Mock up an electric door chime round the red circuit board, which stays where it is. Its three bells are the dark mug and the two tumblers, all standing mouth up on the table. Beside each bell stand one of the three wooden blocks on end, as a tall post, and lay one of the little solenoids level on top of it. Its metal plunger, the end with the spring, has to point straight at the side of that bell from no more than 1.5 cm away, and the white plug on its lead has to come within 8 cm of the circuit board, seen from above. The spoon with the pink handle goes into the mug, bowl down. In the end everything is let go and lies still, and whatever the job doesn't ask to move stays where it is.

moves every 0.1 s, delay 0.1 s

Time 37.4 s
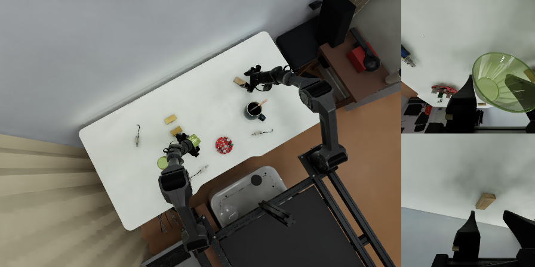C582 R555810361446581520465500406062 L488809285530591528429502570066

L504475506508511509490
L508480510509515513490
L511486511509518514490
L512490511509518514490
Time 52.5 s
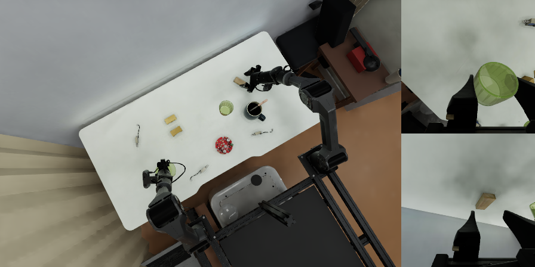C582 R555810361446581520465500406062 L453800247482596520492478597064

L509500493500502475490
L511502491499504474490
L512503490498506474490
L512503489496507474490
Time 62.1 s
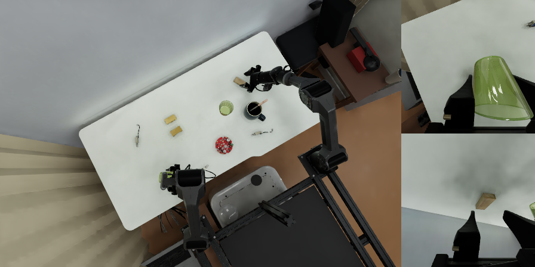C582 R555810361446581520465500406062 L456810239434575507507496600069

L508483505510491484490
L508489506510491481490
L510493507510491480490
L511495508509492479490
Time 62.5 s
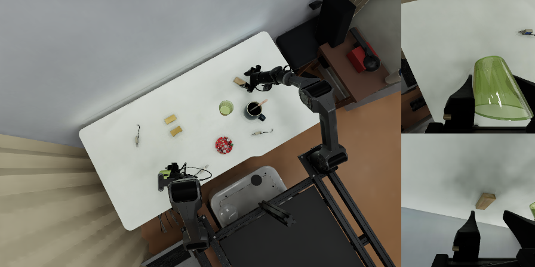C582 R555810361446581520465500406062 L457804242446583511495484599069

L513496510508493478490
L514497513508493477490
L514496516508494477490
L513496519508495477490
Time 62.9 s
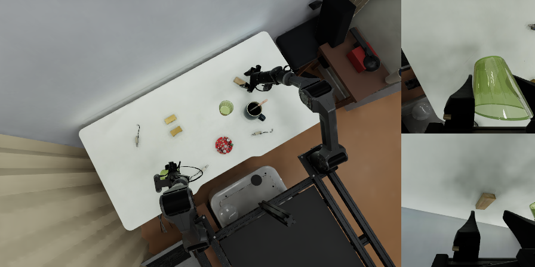C582 R555810361446581520465500406062 L461803244466593513481479596069

L514496520508496477490
L514495520507497476490
L515495520506498476490
L515495520506499475490
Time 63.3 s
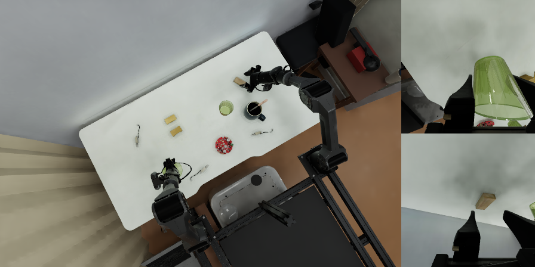C582 R555810361446581520465500406062 L464802250489598519469479593069

L516496519505501475490
L518497518504503474490
L518497518502504474490
L518497517502505475490
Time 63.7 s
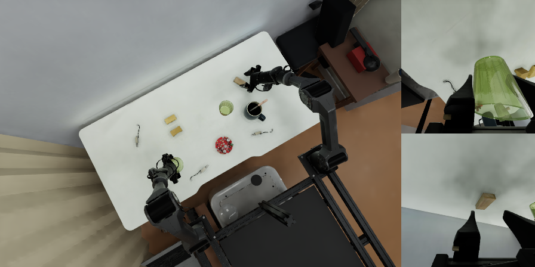C582 R555810361446581520465500406062 L467800257514596524462483591069

L518497516501506475490
L518497515501507475490
L514496510501506482490
L514495508500507484490
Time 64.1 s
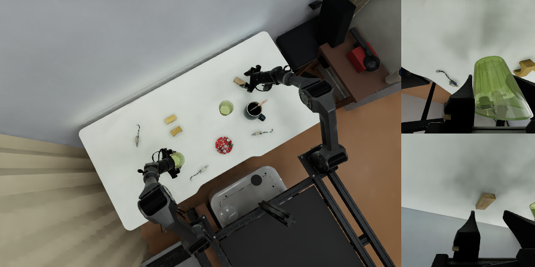C582 R555810361446581520465500406062 L470801263538589524464491593069

L513496508500507484490
L512496509500507484490
L510495504500505488490
L509497503500505490490
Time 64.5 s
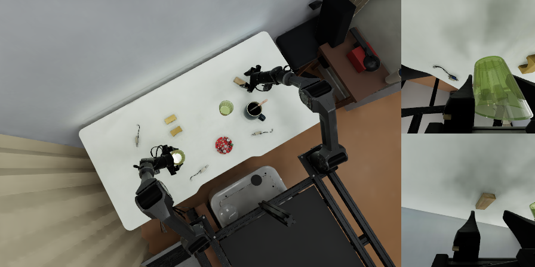C582 R555810361446581520465500406062 L473801265552583521468496595069

L509499502499505490490
L508500503499505489490
L508500503499505489490
L508499502499504491490
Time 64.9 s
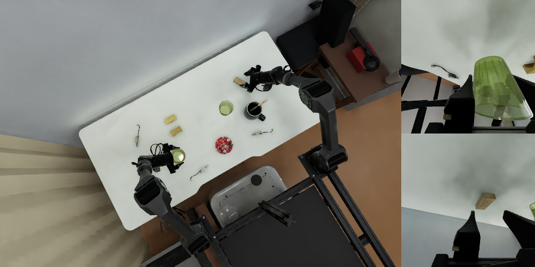C582 R555810361446581520465500406062 L474802267559578518472499596069

L507497500499503493490
L506495499500502495490
L505494499500502496490
L504494499500502497490
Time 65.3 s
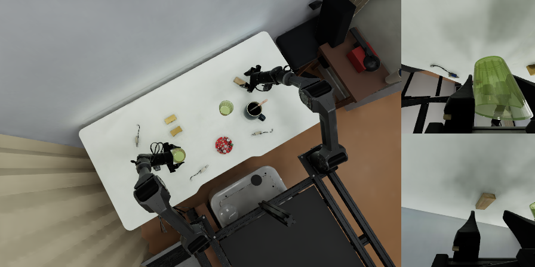C582 R555810361446581520465500406062 L474803267563576516474501597069

L504494499500501497490
L504495499
L502496499
L501497500
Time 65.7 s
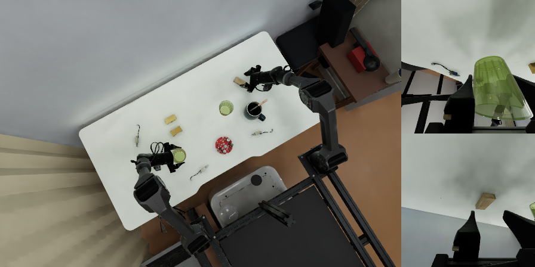C582 R555810361446581520465500406062 L475802267565575515475502597069

hold
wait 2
L501506503
L503513505501500501490
L503515506
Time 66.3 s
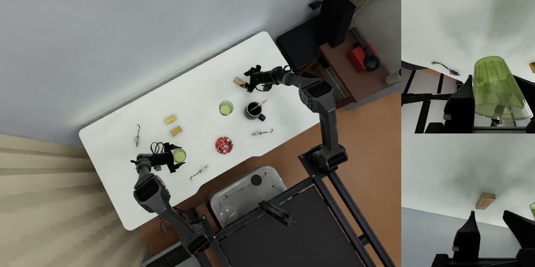C582 R555810361446581520465500406062 L475802267565574515475503597069

L503517506
L502513505
L502508504
L501505504501500502525
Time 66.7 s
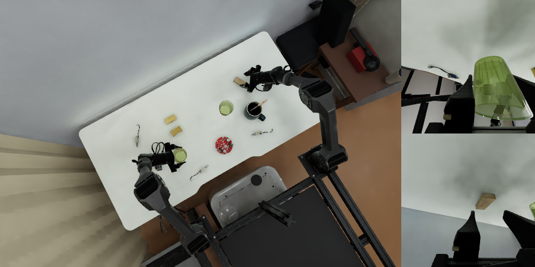C582 R555810361446581520465500406062 L476805267566574515474503596069

L501505504501500502525
L501505503501501502520
L501505502
L501504502
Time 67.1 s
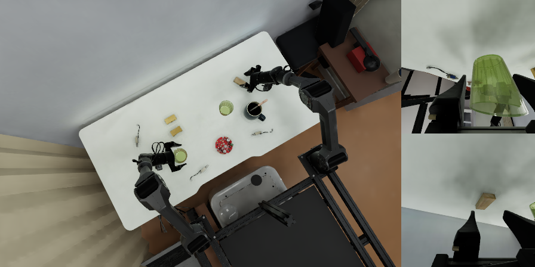C582 R555810361446581520465500406062 L476806268565574516474502596092

L500503501
L500502501
L496493497500500499500
L493484493
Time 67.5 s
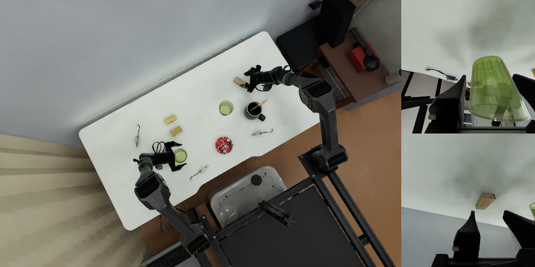C582 R555810361446581520465500406062 L476807268564575516474502597092

L488470492
L485457491
L484446494498497500500
L484440497497495501500
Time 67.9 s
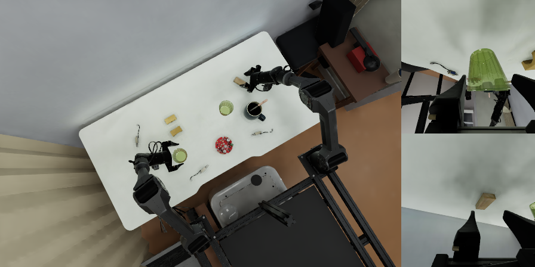C582 R555810361446581520465500406062 L472798268564575517475499597092

L486443512496493501500
L488448525496492502500
L488466535496492503500
L491481539497493503500
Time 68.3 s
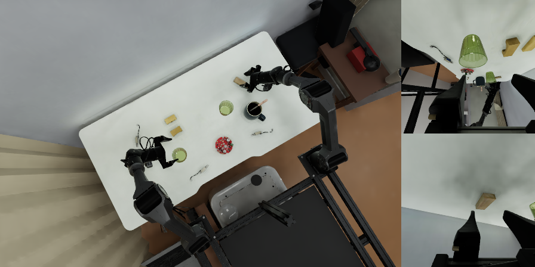C582 R555810361446581520465500406062 L467781275560577521467500594092

L493492538497494502500
L494511531497494501469
L495524526496494501469
L495530522496495502482
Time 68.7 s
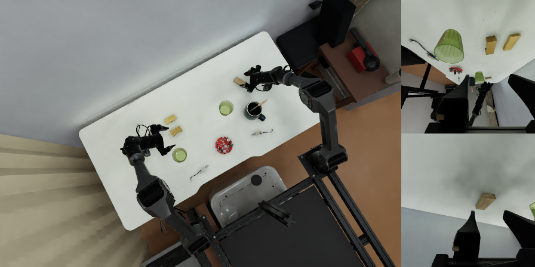C582 R555810361446581520465500406062 L464780288556580524460500592072

L495530518497495503500
L496526513498495503500
L496522510499496503500
L496518508499496502500
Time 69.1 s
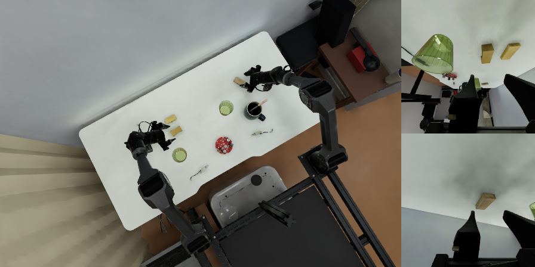C582 R555810361446581520465500406062 L463790294553581524456502590061

L497512506499497501500
L498509505
L499508504
L499508504500498501500
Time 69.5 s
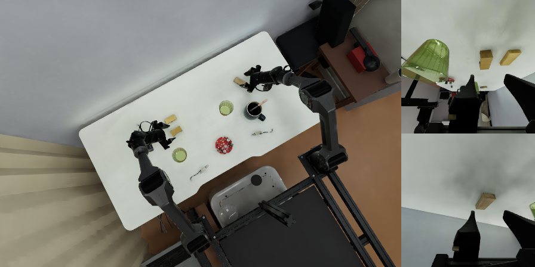C582 R555810361446581520465500406062 L463795295552582524455502589061

L500507504
L500507504
L500507504
L500505503
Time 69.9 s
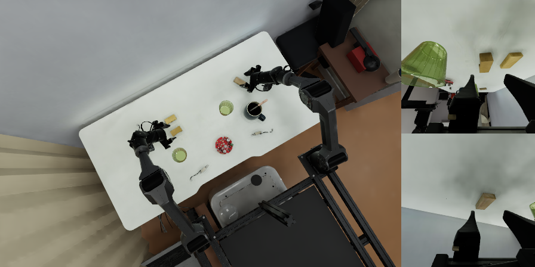C582 R555810361446581520465500406062 L463798296551583525454502589061

L499502502
L499500502
L499499502
L499499502
hold
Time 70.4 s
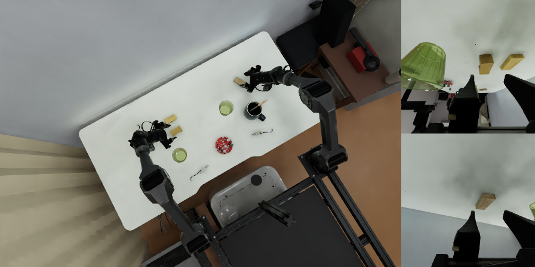C582 R555810361446581520465500406062 L463799297551583525454502589061

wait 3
L502509501
L505518503
L507525504
L509528504
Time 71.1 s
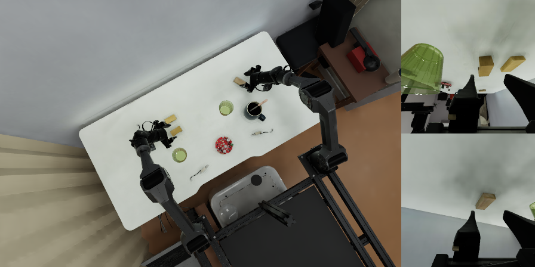C582 R555810361446581520465500406062 L464803298550583525453502588061

L507523503
L505518503
L502510502500500501460
L501504501500500501460
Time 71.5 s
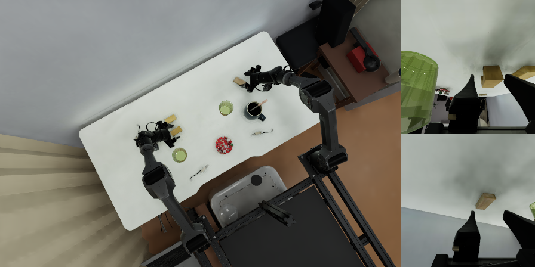C582 R555810361446581520465500406062 L466810298550583525452503588054

L500501500500500501460
L500501499500501500471
L500501499500501500472
L500500499500501500472
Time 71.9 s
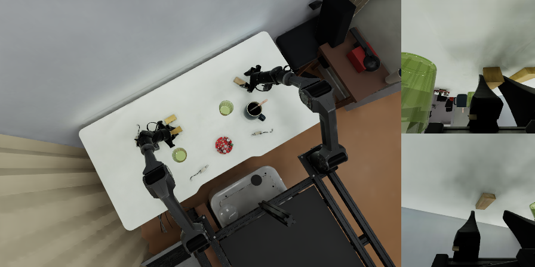C582 R555810361446581520465500406062 L466811299550583525452502588029

L501492499501501501490
L501483499502501502490
L508476500505505508490
L514472502508509513490
L518476503510512517490
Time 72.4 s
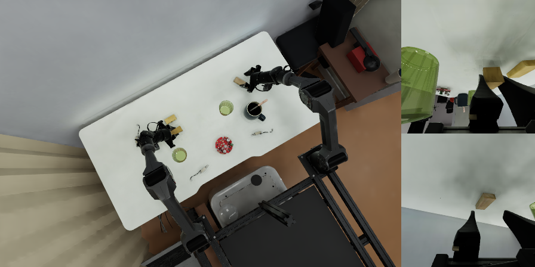C582 R555810361446581520465500406062 L468807298547584526454498589029

L520482503510514518490
L519486502510515518490
L519488501510515518490
L519489501510515518490
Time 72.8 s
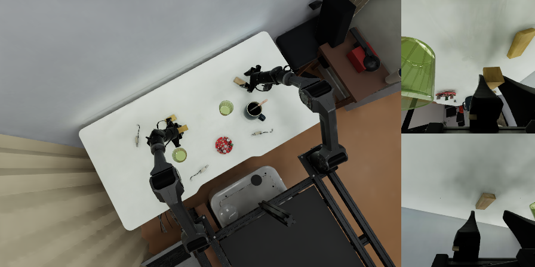C582 R555810361446581520465500406062 L475801299535589530470480593029

L519489502510515518490
L519490503510516518490
L518490503510516518490
L518491503510516518490
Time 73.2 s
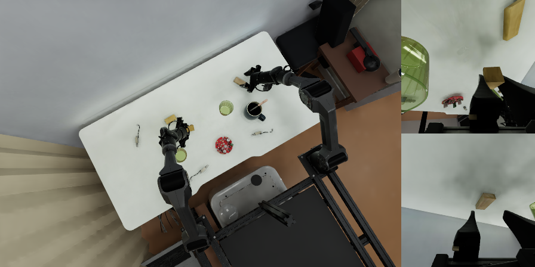C582 R555810361446581520465500406062 L483799300524591534491467594029

L518492503510516518490
L519493503510517518490
L519494503510517518490
L519494504509516518490
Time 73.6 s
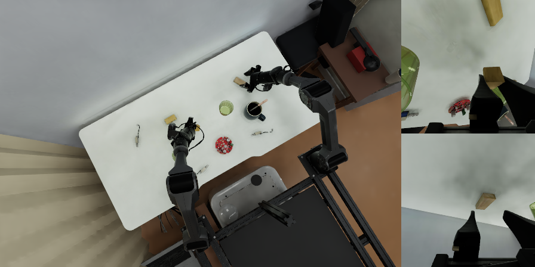C582 R555810361446581520465500406062 L491798300514590540516458589029

L519494504509516518490
L519494505510516517490
L519494504510516518490
L519495504510516518490
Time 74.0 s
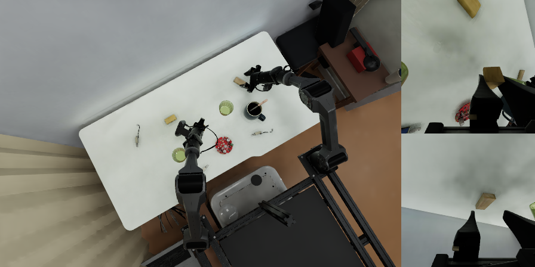C582 R555810361446581520465500406062 L498798300506588547540455580029

L519494504510516517490
L519495505510516518490
L519495505510516518490
L519497504509516519490
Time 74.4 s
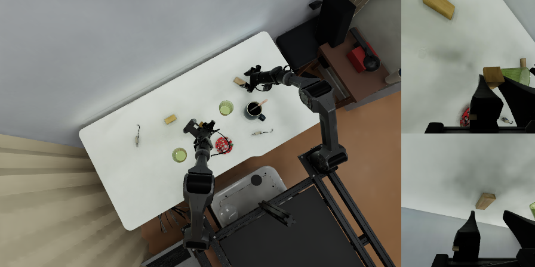C582 R555810361446581520465500406062 L505798302500583556562456566029

L519500502509515518490
L518502501508515518490
L519502501509515518490
L519501502509515519490
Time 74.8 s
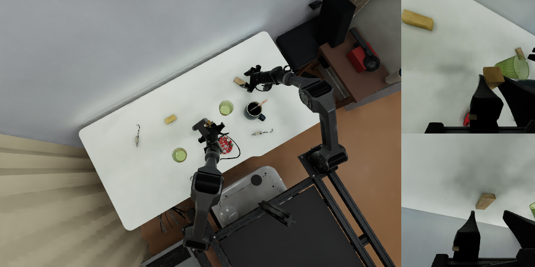C582 R555810361446581520465500406062 L512798303495576564579463549029

L520501503510515519490
L520502503510515519490
L520502502510514519490
L519502502510513519490
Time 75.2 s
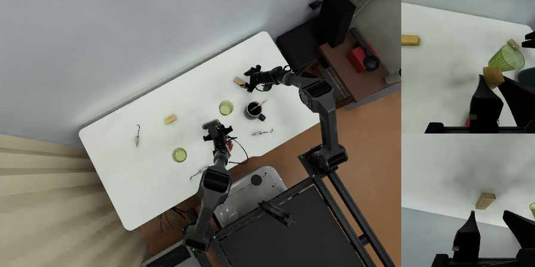C582 R555810361446581520465500406062 L519799304493568573592476532029

L517501502509512517490
L514500503508510514490
L507498504506506508490
L505500504505504506490
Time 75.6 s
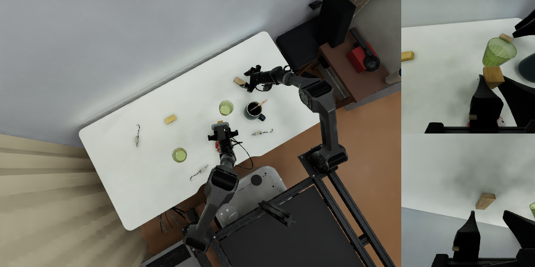C582 R555810361446581520465500406062 L524801303492561579598490518029

L504501505504503505490
L506502505504504505490
L506503504504504505490
L506503504504504505490
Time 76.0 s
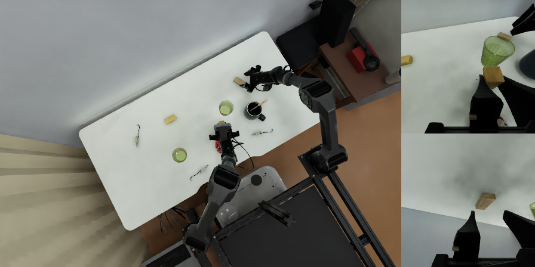C582 R555810361446581520465500406062 L525803304492558581599494515029

L506501504504503505490
L504499504503502504490
L502497504502502502490
L500496503
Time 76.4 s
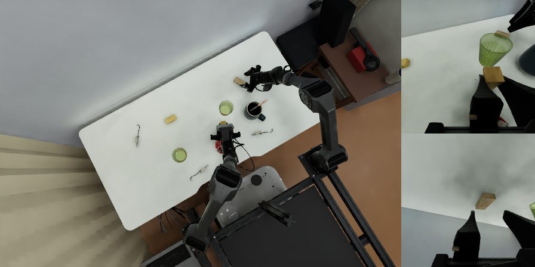C582 R555810361446581520465500406062 L527805304492557582599498511029

L499496503
L499497503
L499497503
L499497503
L499497502
L499498502
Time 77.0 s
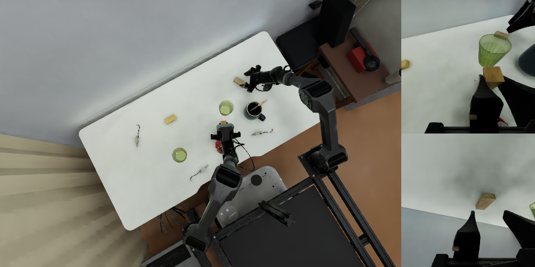C582 R555810361446581520465500406062 L527805304492556582599498511029

L499499501
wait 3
R498507501 L500506501500499502490
R496513502 L499512501500499503490
R496513501 L499513500500499503490
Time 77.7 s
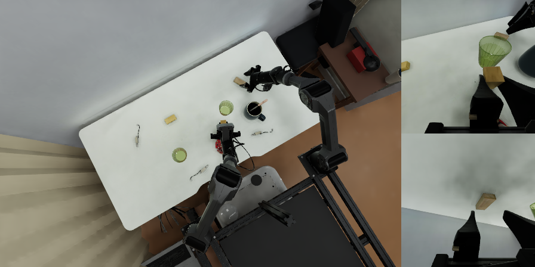C582 R555810362446581520465500406062 L527804305492555583599499510029

R496513501 L499513497
R496511502 L500511497499499502490
R497510503 L501509498
R498510503 L501508498
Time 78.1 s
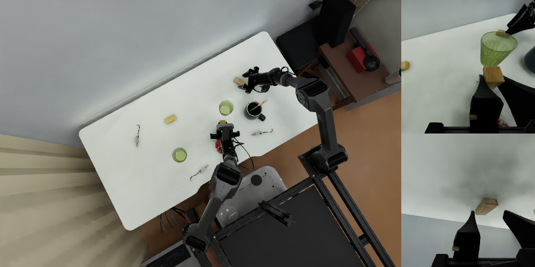C582 R554815361445581519465499406062 L526808306490554583599502511029

R499508503 L502507497
R499507503 L502506497
R498508503 L502505497
R498507503 L502504497
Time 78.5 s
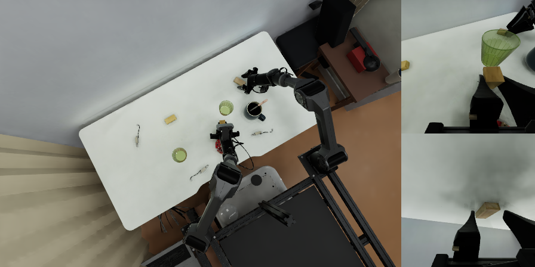C582 R553817361445581519465499406062 L526809306489554583599502511029

R499505503 L502504497
R500503503 L502504497
R501501503 L502503497
R501501502 L502503498
